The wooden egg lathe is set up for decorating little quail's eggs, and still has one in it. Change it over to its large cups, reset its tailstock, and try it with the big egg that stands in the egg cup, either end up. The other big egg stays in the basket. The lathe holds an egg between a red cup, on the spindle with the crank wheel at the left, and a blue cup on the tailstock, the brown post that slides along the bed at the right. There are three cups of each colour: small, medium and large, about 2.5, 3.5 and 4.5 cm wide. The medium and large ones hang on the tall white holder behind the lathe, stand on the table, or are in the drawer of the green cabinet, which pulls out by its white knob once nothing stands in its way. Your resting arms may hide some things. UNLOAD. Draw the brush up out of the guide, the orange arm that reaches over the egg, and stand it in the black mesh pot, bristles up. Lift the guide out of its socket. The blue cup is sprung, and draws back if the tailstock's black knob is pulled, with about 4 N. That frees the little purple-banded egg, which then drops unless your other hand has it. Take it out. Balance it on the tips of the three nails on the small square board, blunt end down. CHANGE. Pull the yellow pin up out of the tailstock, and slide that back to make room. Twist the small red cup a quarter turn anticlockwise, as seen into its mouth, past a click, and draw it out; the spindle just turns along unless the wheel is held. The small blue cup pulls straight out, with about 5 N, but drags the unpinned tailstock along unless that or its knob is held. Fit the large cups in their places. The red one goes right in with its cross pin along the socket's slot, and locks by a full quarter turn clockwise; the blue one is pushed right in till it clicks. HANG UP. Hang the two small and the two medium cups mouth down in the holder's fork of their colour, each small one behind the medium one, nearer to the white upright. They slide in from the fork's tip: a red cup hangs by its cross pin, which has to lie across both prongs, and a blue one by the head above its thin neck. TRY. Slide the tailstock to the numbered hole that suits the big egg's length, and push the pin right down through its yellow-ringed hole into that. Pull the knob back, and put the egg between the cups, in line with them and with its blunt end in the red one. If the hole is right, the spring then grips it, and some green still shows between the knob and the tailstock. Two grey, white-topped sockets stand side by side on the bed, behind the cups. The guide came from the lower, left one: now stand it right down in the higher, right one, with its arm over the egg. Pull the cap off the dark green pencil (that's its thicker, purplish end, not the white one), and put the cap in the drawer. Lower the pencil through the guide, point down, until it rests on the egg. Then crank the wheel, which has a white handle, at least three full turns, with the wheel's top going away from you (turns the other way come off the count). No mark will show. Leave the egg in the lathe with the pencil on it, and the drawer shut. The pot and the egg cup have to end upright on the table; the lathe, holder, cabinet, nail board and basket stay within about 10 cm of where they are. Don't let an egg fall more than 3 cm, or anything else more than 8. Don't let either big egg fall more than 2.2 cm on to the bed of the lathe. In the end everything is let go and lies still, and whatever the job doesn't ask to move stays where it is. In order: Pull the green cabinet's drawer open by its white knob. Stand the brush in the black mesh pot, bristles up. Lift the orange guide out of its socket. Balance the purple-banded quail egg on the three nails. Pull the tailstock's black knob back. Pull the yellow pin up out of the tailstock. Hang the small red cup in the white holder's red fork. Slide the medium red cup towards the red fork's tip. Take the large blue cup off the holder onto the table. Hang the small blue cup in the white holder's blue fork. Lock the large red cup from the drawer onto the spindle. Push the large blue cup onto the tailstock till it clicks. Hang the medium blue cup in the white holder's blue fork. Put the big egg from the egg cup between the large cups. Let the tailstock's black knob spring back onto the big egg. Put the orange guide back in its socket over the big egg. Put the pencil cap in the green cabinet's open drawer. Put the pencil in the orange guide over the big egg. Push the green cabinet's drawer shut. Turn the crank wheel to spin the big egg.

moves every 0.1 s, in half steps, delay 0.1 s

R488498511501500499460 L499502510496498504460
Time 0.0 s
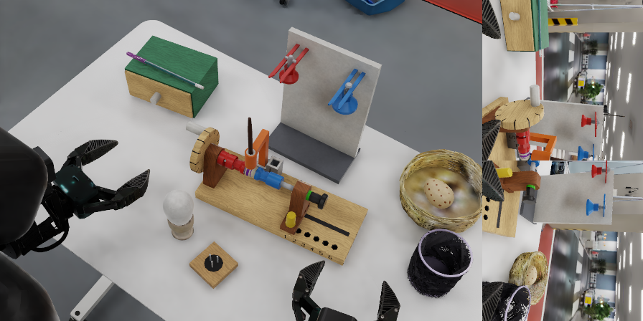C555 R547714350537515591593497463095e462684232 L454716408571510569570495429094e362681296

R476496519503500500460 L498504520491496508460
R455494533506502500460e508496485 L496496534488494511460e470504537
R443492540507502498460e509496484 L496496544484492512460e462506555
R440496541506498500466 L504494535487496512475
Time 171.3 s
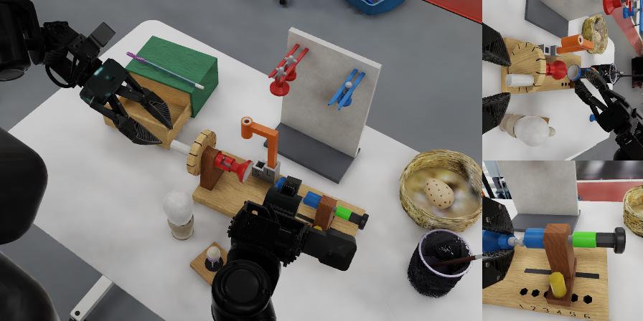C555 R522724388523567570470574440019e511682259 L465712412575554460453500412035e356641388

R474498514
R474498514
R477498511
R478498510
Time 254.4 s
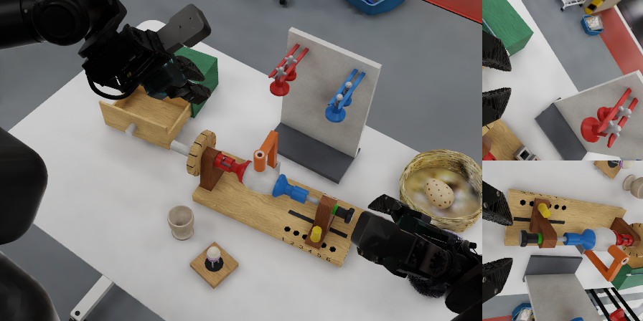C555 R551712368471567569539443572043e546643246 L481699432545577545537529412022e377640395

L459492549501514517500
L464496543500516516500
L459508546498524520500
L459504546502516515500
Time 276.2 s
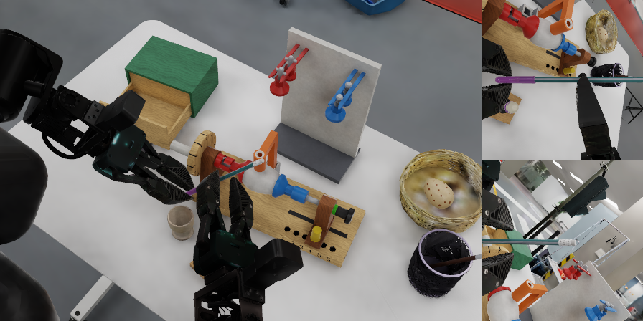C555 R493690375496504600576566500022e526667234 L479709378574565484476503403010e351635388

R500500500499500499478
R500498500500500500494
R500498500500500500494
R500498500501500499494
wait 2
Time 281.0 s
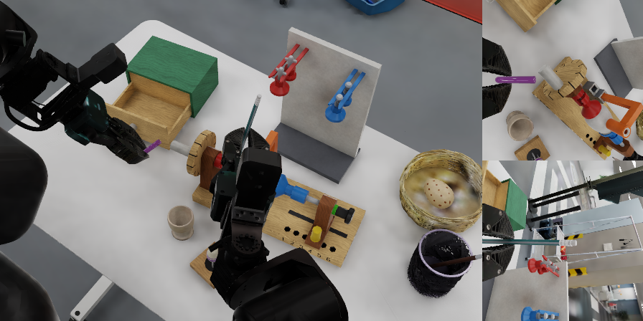C555 R503676390506521598599515491006e537659248 L454714406552585509533490406009e347628387

R534498543494502476494 L483494573493466517491
R523504531498502485494e495512527 L491498577494468516491
R512510516498502490494e492514512 L496498553496480510491
R503508508 L498500551495480509491e532516512
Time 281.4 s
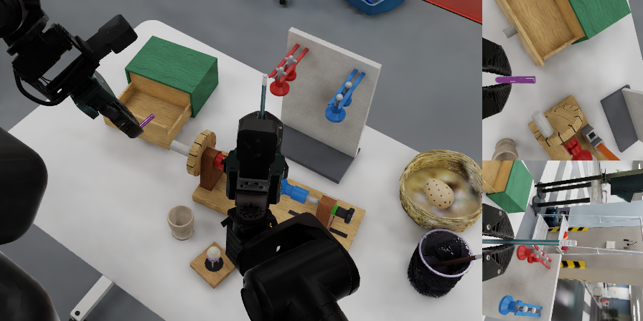C555 R508677396510523597599502490006e538660254 L451714419540591515553491416009e353629390

R501510501 L494504561494474513491e545518516
R500510500 L496504550495480509491
R500506500 L495504551494480510491
L491506564492472515491
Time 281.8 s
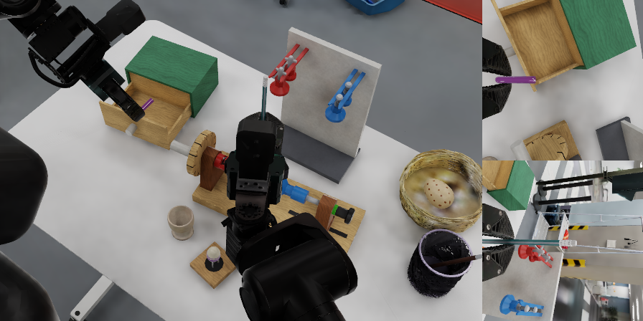C555 R509678396510523597599501489006e537661255 L449715429530594516566492425009e361631393

L498504551496478510491
L495508549496480510491
L495512551494476513491
L497508546494480510491
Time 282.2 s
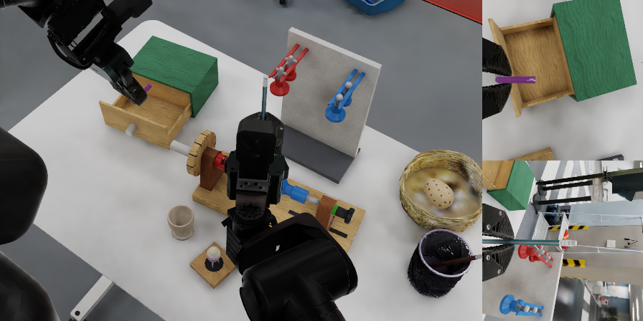C555 R509678397510523597599501489006e537661255 L447717441517597516579496439009e371631396

L501514533496486507491
L500522527498488506491
L503524518498490506491
L502518515498490506491
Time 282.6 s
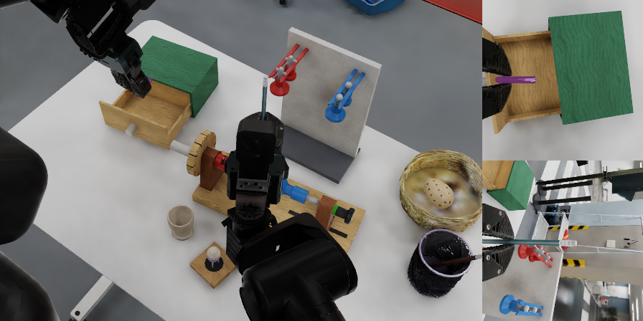C555 R509678397510523597599501489006e537661255 L447721446512598515584498446009e378632397

L504512514499492504491
L506512508
L503512505499498501491
L504514501499498501491
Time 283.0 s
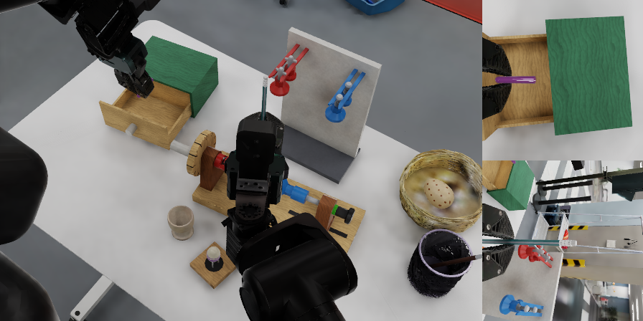C555 R509678397510523597599501489006e537661255 L447723448510598515586499449009e383633397

L503514503499496501491
L504514501
L503510500
L501504499
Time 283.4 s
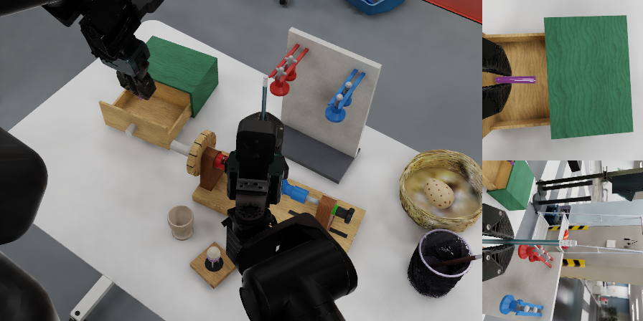C555 R509678397510523597599501489006e537661255 L448725448509599515587500451010e384634397

hold
hold
R497504500 L501512499
R496508502 L503522497
R496514502497498500494 L501542496
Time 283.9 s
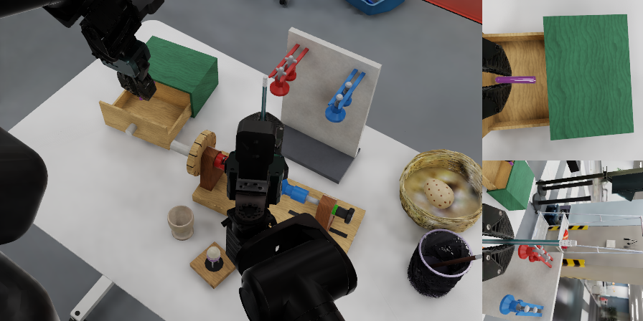C555 R508679397510523597599501489006e537661255 L448727449509598515587500451010e385635397

R499516501 L501556496
R501518501 L498556496
R500516500 L500550494
R499520499 L500534497
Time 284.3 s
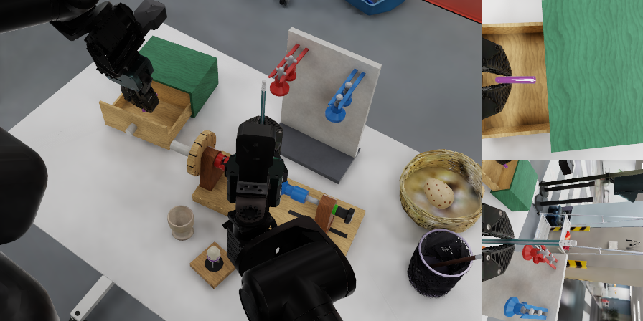C555 R508683397510524597599501490006e536662255 L448738448509599515587500450010e388638396

R500520500 L498524496
R500526500 L500512500
R500530500 L501508499
R499528499 L501504499500500500514
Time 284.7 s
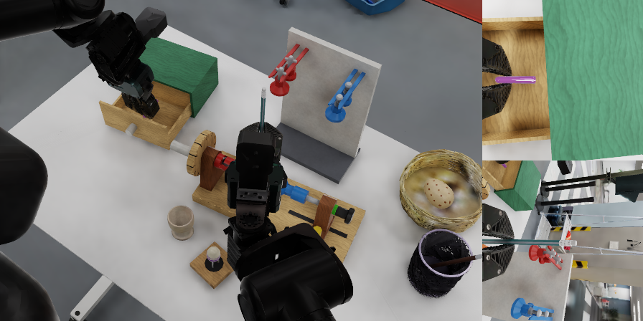C555 R508687397509523597599501490006e535663255 L448740448509599515587500451010e389639396

R500520500 L501502499500500500513
R500510500 L501494499500500500511
L501484499500500500505
L501460499
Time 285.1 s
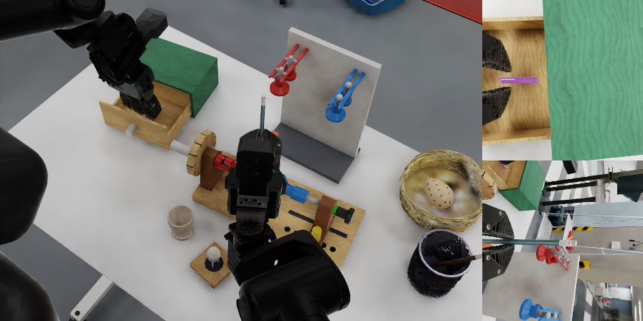C555 R508689397510524597599501490006e534664254 L447738448508599514587500451021e388638396

L503440503
L507456504
L506460502
L501460499
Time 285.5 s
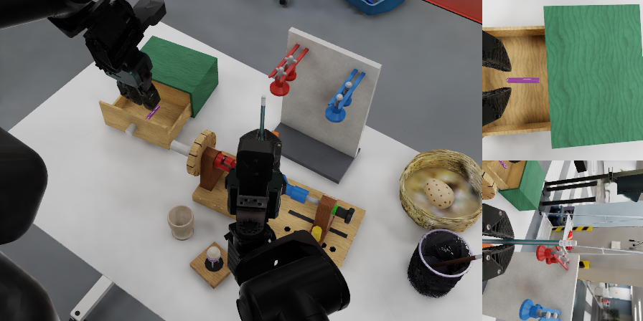C555 R508689397510524597599501490006e534664254 L447731447508599514587500451022e386636397

L503454503
L504464501
L504470501
L503480503
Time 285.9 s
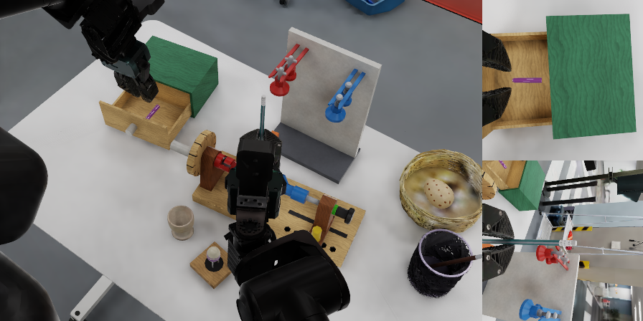C555 R508689397510524597599501490006e534664254 L447724448508599515587500451022e384634397

L503484503
L501484501e499504499
L501480501
L503484500
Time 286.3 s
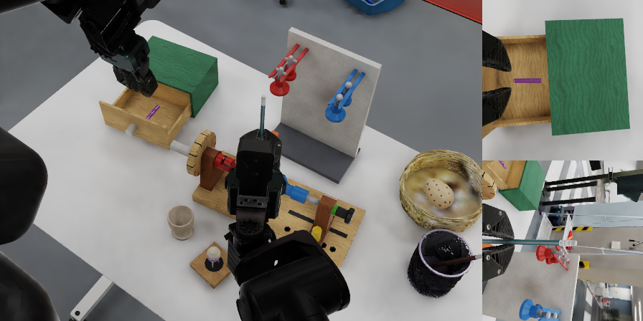C555 R508689397510524597599501490006e534664254 L448721448508599515587500451022e384633397

L501484499
L500486500
L501490501
L503494500
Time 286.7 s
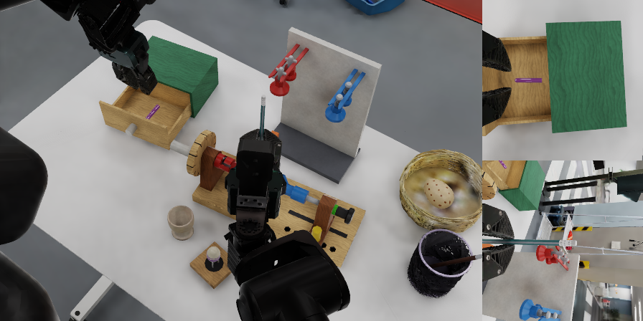C555 R508689397510524597599501490006e534664254 L447720448508599515587500451022e383633397

L503496500
L503496500
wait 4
R500504500
R500508500
R500514500
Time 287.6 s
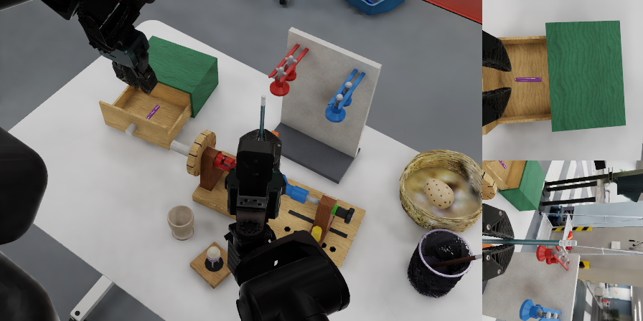C555 R508690397509524597599501490006e534664254 L448719448509599515587500451022e383633397

R500514500
R500514500
R500514500
R500508500
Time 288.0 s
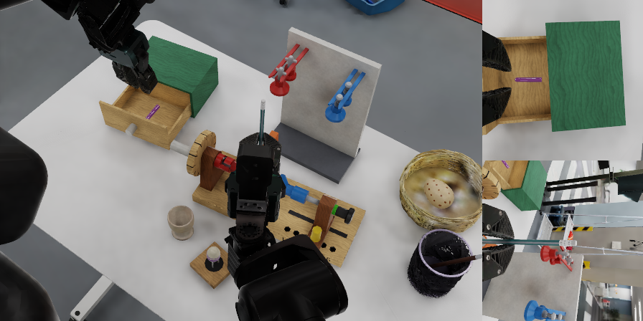C555 R508693397509524597599501490006e534665254 L448719448509599515587500451022e383633397

hold
hold
hold
R501502499500500500526 L495500493504500498478
R501502499500500500526 L491500486510500495478
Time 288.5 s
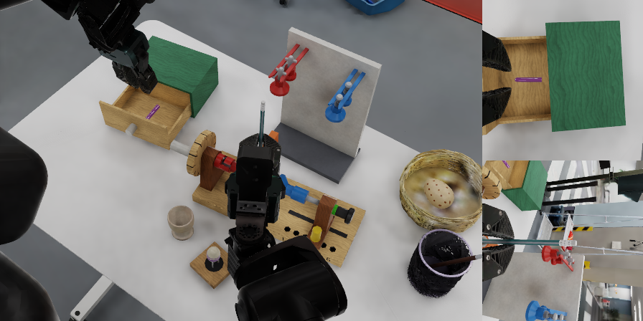C555 R508693397509524597600501490009e533665254 L448718448509598516587500451016e379633396

R501502499500502500523 L481506470518498492485
R503498500500502500510 L475510456525498487500
R499496492 L471512442527500484500
R498494485 L468512437529500485500
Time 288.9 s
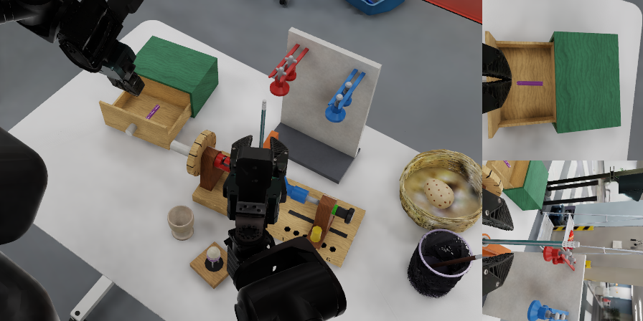C555 R508693396510524597599501490031e534664252 L442718442518591537589501454000e359635391

R501492463 L472514435529498485500
R499490446501500499500 L476520433529498483500
R506498433501494499500 L486530443523500486500
R511508427503490500500 L493542454518500492500
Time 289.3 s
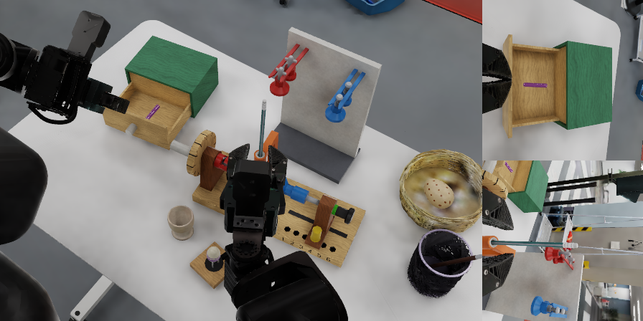C555 R507691386507522597600501493031e535660245 L439720434527579556590500456000e345636384

R513512442503494500500 L498532472511500494500
R518522446504490498500 L502532483505500497500
R521526443508484499500 L508530499
R532540440505486497500 L509532502504500498500
